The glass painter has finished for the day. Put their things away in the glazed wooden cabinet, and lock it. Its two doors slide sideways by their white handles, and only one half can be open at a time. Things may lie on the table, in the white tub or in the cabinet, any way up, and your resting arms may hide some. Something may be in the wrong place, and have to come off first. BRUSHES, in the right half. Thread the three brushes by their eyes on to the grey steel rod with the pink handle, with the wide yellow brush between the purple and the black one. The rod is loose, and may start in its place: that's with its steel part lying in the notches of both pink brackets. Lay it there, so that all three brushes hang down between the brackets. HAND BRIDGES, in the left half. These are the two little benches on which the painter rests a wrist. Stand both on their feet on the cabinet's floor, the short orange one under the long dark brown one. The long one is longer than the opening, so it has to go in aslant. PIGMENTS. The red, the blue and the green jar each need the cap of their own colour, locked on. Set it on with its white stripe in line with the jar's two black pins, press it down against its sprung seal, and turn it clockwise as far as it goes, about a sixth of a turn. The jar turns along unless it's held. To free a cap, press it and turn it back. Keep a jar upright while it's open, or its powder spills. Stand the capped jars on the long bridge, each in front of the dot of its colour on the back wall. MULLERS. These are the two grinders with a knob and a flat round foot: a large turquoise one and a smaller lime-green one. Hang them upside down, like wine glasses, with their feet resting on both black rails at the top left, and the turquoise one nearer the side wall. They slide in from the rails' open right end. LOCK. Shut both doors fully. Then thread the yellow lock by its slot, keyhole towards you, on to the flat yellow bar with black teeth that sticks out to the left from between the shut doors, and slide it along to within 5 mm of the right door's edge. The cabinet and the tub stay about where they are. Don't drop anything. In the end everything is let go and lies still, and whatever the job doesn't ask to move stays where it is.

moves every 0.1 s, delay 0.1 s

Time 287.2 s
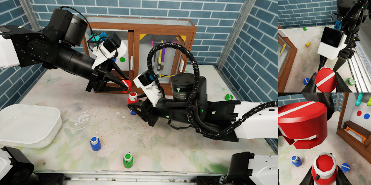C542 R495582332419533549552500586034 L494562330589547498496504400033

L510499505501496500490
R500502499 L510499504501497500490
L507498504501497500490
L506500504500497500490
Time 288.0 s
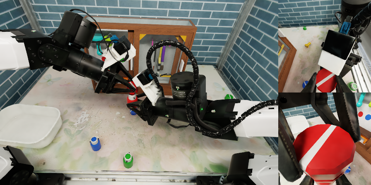C542 R495582332419534548550500586034 L499564330588547499498502400033

L503500502
L502500502
L501499502
L501498501
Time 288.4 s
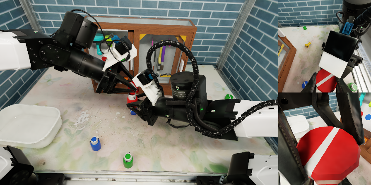C542 R495582332419534548550500586034 L499565331588548499498502400033

L501498501
L501498501
L501498501
hold
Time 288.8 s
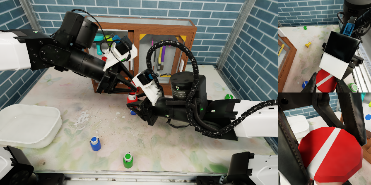C542 R495582332419534548550500586034 L500565331588548500499502400033

hold
hold
hold
hold
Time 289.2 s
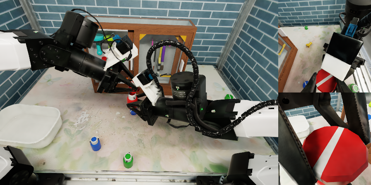C542 R495582332419534548550500586034 L500564331588548501500502400033

hold
L498500498
L498501498
L497502497
L496505497
L496506497
L496506497
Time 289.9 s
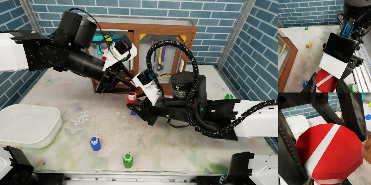C542 R495582332419534548550500586034 L499564330588547502500503400033

L497504498
L498503499
L498502500
L498503500
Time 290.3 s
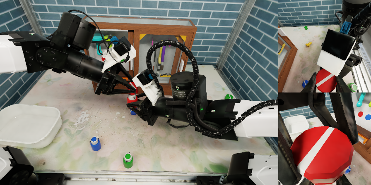C542 R495582332419534548550500586034 L499565330588547502500503400033

L498503500
L499502499
hold
hold
hold
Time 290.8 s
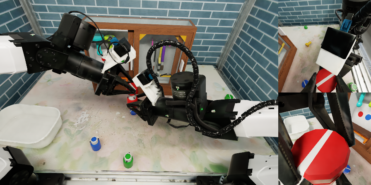C542 R495582332419534548550500586034 L499565330588548501500502400033

L499501500
L499501500500500501490
L499501500
L499500501
hold
L499501501
L499501502
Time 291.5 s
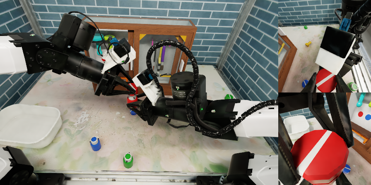C542 R495582332419534548550500586034 L499565330588548501500503400033

L498501502
L499501502
hold
hold
L500502500
